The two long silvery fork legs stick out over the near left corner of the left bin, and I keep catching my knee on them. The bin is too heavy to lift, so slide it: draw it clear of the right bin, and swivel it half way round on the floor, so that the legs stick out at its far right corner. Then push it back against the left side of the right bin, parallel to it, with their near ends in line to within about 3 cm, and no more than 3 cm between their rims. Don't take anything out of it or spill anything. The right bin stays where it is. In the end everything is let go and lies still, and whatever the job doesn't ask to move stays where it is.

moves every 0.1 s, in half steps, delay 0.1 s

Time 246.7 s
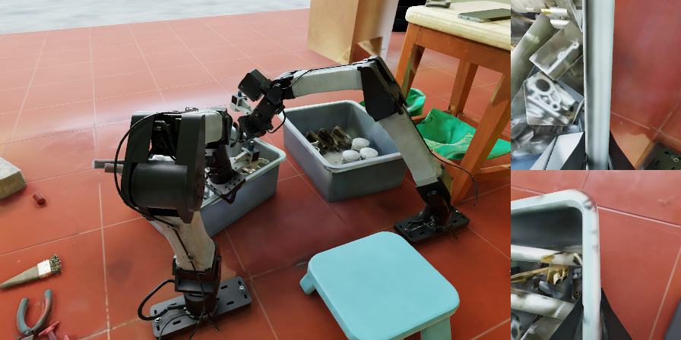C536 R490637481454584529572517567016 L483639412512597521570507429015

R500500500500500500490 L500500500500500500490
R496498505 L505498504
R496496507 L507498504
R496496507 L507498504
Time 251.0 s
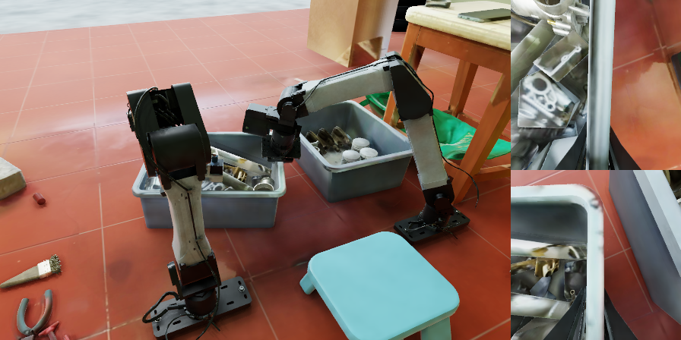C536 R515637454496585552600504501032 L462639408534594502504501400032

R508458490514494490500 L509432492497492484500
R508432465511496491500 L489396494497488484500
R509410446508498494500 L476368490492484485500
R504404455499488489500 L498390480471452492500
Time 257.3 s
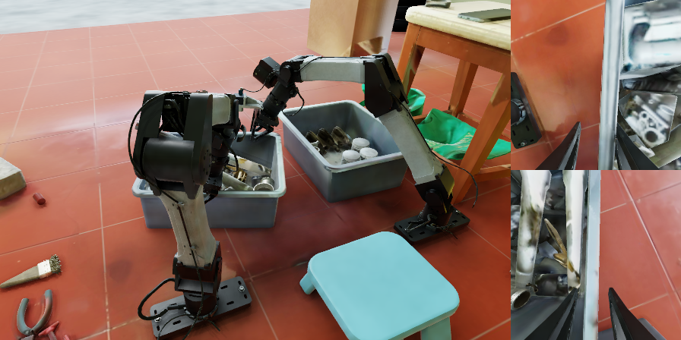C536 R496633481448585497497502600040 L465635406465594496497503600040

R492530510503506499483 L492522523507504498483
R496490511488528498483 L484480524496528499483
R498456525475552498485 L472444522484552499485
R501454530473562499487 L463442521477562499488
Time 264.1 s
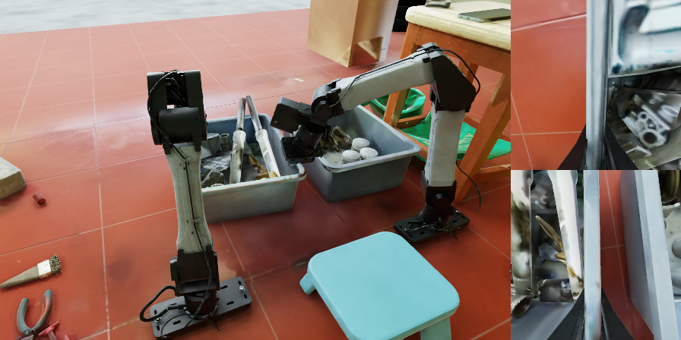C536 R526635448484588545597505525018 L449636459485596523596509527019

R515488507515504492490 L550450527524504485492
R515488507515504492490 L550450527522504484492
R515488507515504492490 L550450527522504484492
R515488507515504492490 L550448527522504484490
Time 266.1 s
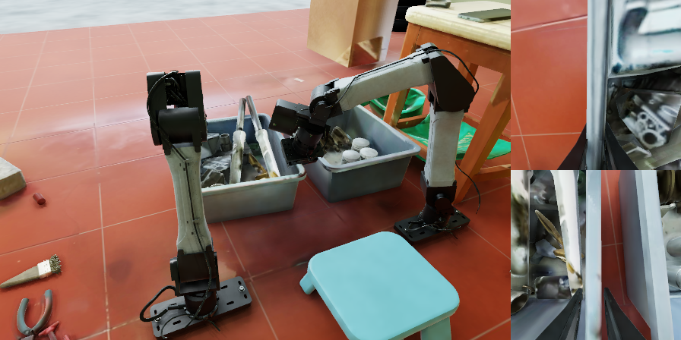C536 R527635446486588546596501526032 L449636459484596524596509527019

R512422470503504505533 L582478521500496506490
R520398460503504505533 L585478528502496507490
R523376455504504508518 L587478537504500506490
R532368456503506509500 L587480544509504505490
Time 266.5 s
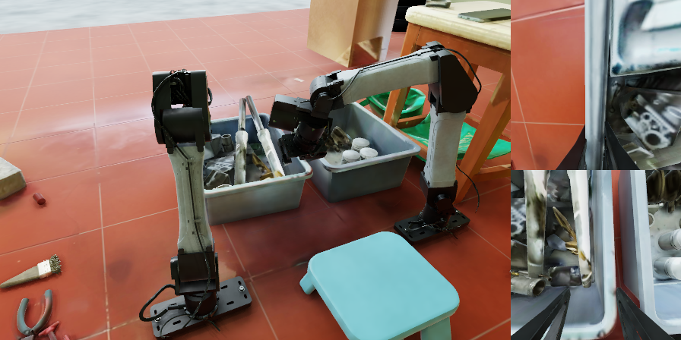C536 R527626439487588545596499528064 L452636456479596517594515532021

R534388469504508508500 L585480549511508504490
R542420482504510501500 L583478555515510501490
R540458501503510497500 L582480559517512499490
R530478510503508497500 L583480561520514496490
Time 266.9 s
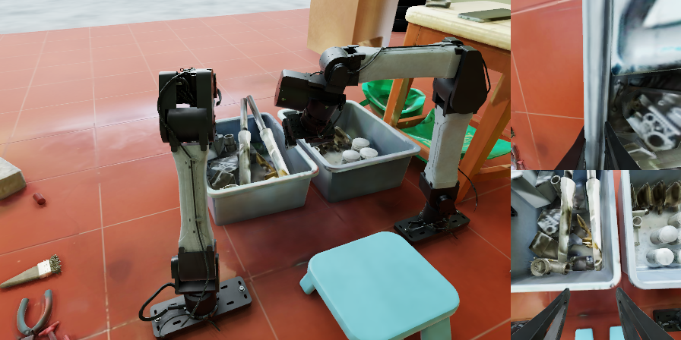C536 R528610431483588545596504528065 L455635455475596512592520535022

R520486515504506501500 L586480565520514496490
R511486516503506503500 L590480566522516497490
R508484515504504506500 L593480569523516495490
R505484516504504506500 L594480571523518493490
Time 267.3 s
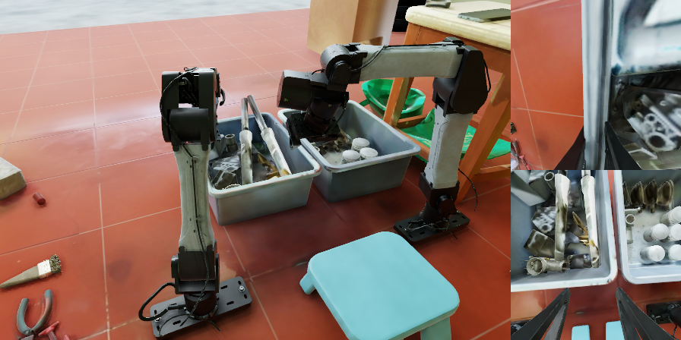C536 R531610431487588545596501527065 L457635455473596510591522536023

R503484516504504508500 L597480575523518493490
R503484516504504508500 L599480575525520494490
R503486516504504508500 L599480577526520492490
R503486516504504508500 L599480577528520491490
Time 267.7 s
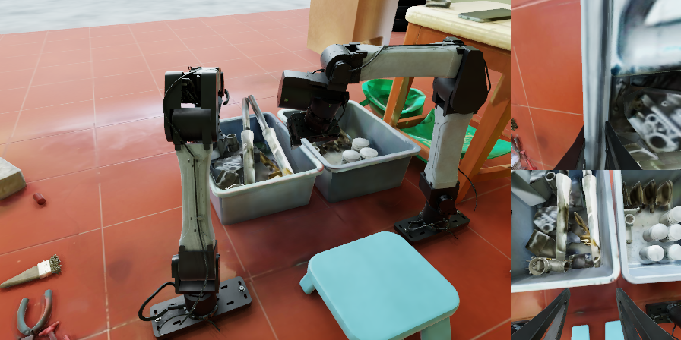C536 R531610431487588545596501527065 L458635455472596507590524537023

R503486516504504508500 L596480578528522491490
R503486516504504508500 L594480578528522491490
R503484516504504508500 L594480578528522491490
R504486514504504508500 L594480578528522491490
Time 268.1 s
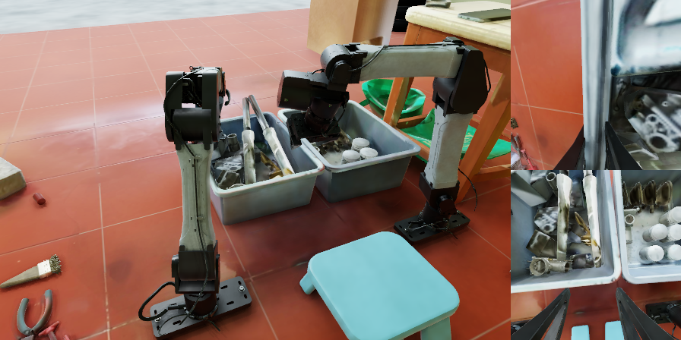C536 R531609431487588545596501527065 L459635455471596507590524537023

R503488509503502505500 L594480578529522489490
R501492509 L594480578529522489490
R501496509 L594480578529522489490
R499496508 L594480578529522489490
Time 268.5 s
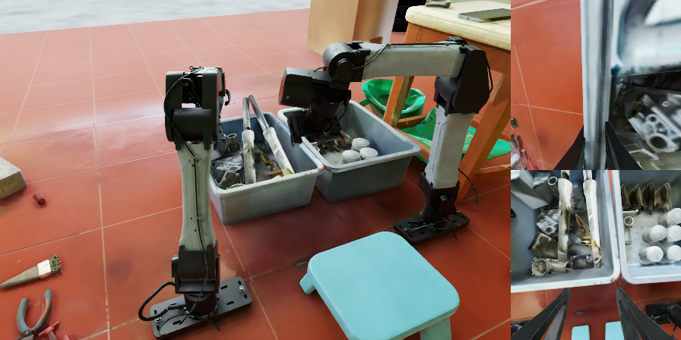C536 R531608431486588546596502526065 L459635455471596507590524537023

R499496508 L594480578529522489490
R499496508 L594480578529522489490
R499496508 L594480578529522489490
R499496508 L594480578529522489490
R501496509 L594480578529522489490
R502496507 L594480578529522489490
R501496503 L594480578529522489490
L594480578529522489490
R500500500 L500500500500500500490
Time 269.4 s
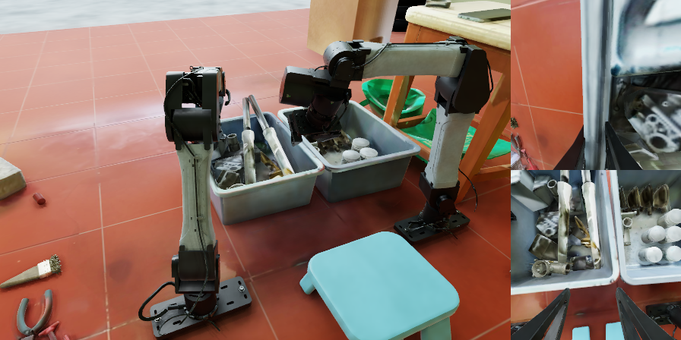C536 R531608432486587546597502526065 L459635455471596507590524537023

hold
L506500502
L508500507
L508498507503502499528
L508496507503502499528
L508494507503502499520
L505492510
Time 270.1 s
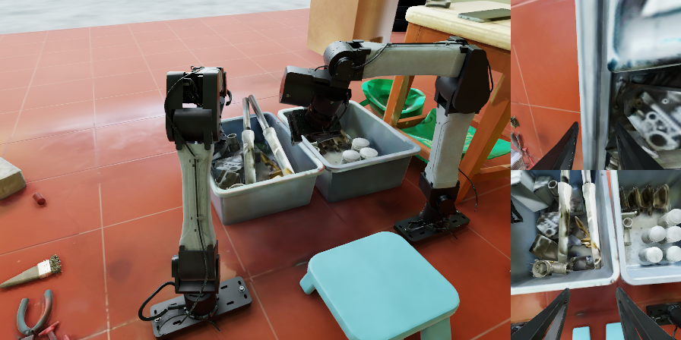C536 R531608432485587546597502526065 L460635454471596505590525535050

L511466512506500500500
L517440512509500499500
L528402511509500499515
L534382505509500499515
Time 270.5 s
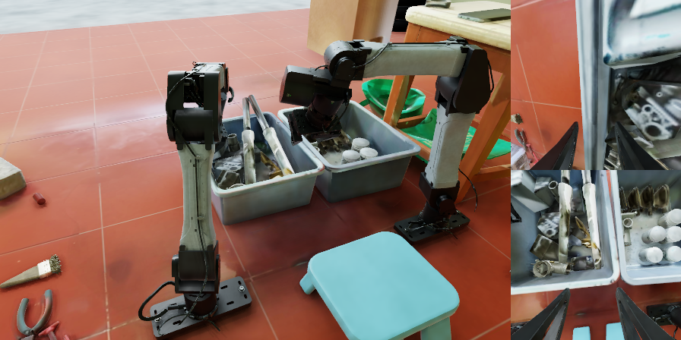C536 R531608432485587546597503526065 L461631454471596506590525535053

L537374516515498499508
L537386527518498497500
L531412552527496496500
L524438573531496496500
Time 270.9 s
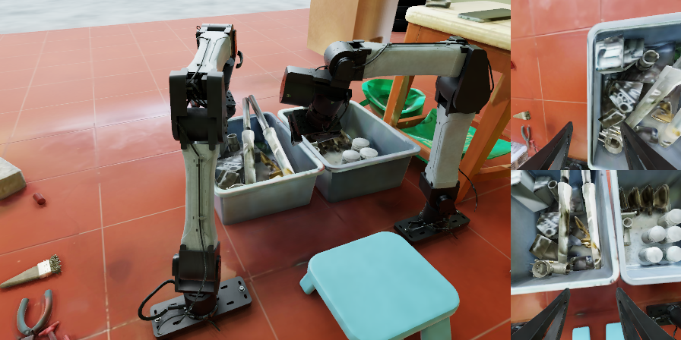C536 R531608432486587546597502526065 L468604459472594522591518538065

L515482558518498496500
L508504540509498497500
L503518522
L504518520
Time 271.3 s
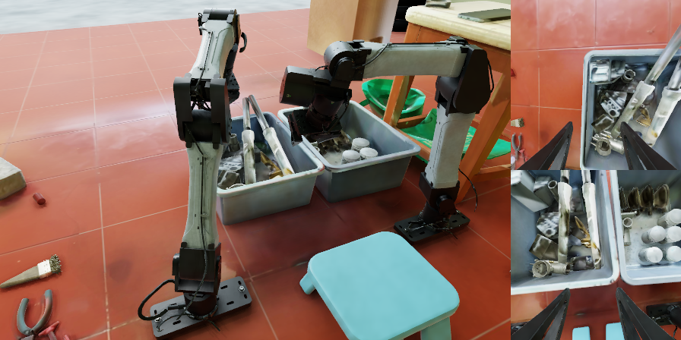C536 R531608432486587546597502526065 L469600464473592528591515540065

L503516522
L503516524
L503516524
L503516524
L503516524
L503516524
L504516525
L504516525
L503516524
L503516524
L503516524
L504516525
L503516524
L503516524
L503514524
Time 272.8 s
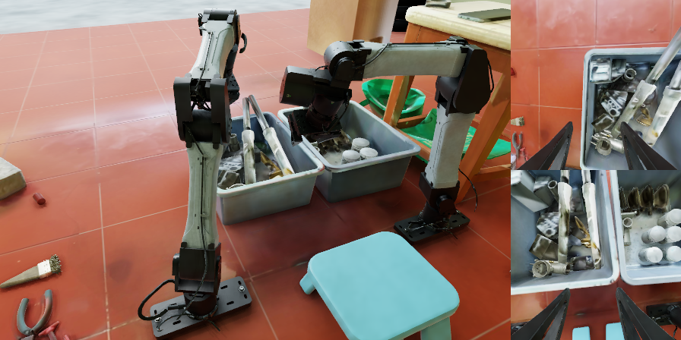C536 R531608432486587546597502526065 L469600463473592527590515540065

L503514524
L503514524
L503514524
L503514524
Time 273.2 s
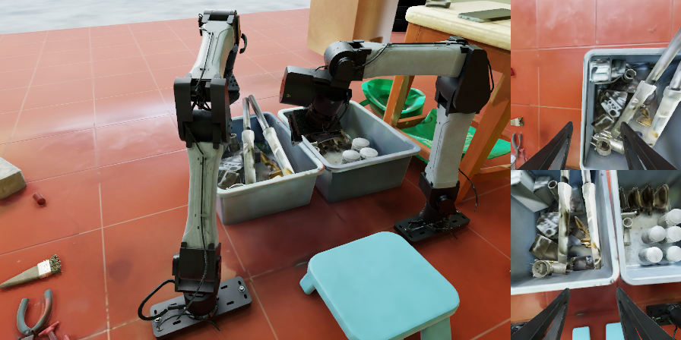C536 R531608432486587546597502526065 L469600464473592527590515540065

done
